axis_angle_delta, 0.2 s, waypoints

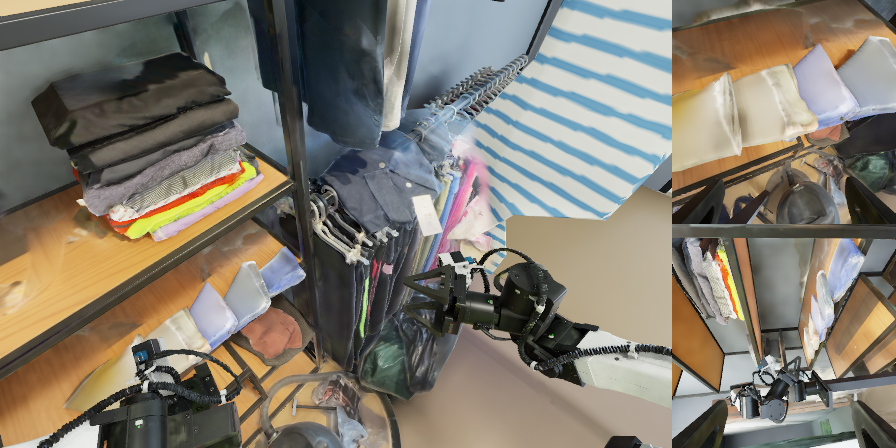R 268 -90 216, 31 94 -15, -7 -14 -99, 90. L 162 331 129, 71 32 -63, 42 -91 1, 84. Camera -4 51 727, 66 -1 -75, -2 -100 0

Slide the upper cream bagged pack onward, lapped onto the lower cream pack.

right position: 0.0 0.0 0.0; gripper: 9.1
left position: -0.1 -0.2 0.6; rotation: 0.78 -0.52 -0.35 3.0; gripper: 8.5
